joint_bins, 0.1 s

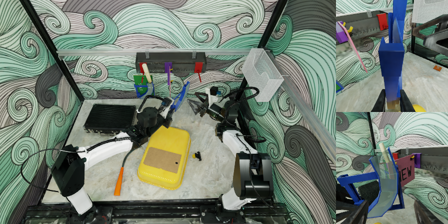R joints -2 90 57 44 -53 14, 437 -181 342, 61 78 12, 79 -60 -9, 63. L joints -46 100 77 14 -11 7, 405 -75 296, 80 -58 -17, -60 -79 -15, 18. Camera -126 -55 908, 64 0 -77, -1 -100 0

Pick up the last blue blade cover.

130 130 130 129 130 128 177 128 128 128 128 128 128 0
